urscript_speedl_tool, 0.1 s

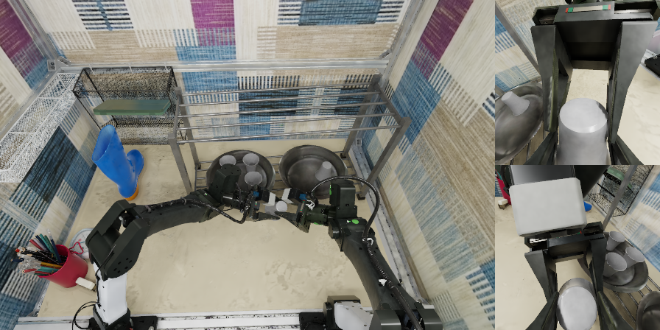R 91 679 390, -85 35 41, 35 -21 91, 40. L 80 706 399, 96 28 -10, -18 28 -94, 50. Camera 885, -1 78 63, 100 1 0

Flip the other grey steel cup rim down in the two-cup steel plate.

speedl(in_tool([0.000, 0.000, 0.000, 0.00, 0.00, 0.00]), a=5) # right
rq_move(180) # right
speedl(in_tool([0.000, 0.000, 0.000, 0.00, 0.00, 0.00]), a=5) # left
rq_move(137) # left
